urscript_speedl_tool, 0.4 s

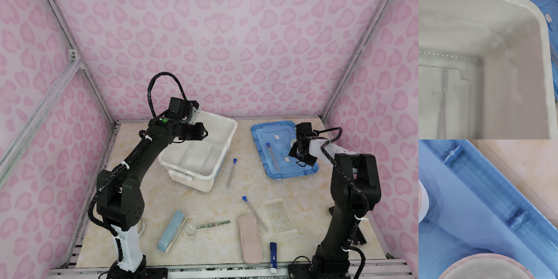R 412 842 580, 30 87 38, 80 -2 -60, 64. L -36 665 574, 53 71 46, 84 -40 -35, 25. Camera 885, -1 77 63, 100 2 0

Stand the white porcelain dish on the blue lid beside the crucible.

speedl(in_tool([0.000, 0.001, 0.000, 0.00, 0.00, 0.00]), a=5) # right
rq_move(193) # right
speedl(in_tool([0.000, 0.000, 0.000, 0.00, 0.00, 0.00]), a=5) # left
rq_move(186) # left
